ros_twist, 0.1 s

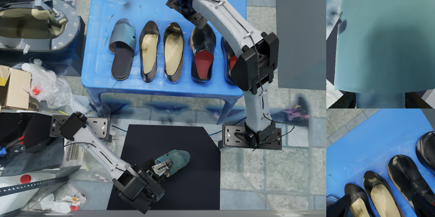R 389 -60 657, 36 -15 -92, -54 -84 -8, 92. L -144 32 177, 22 -27 -94, -82 -57 -3, 67. Camera -104 4 1455, 20 1 -98, 6 -100 0

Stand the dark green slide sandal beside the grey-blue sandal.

right_twist: {linear: {x: 0.000, y: 0.000, z: 0.000}, angular: {x: 0.00, y: 0.00, z: 0.00}}
right_gripper: {position: 0.092}
left_twist: {linear: {x: 0.042, y: 0.019, z: 0.225}, angular: {x: 0.01, y: -0.09, z: 0.14}}
left_gripper: {position: 0.027}
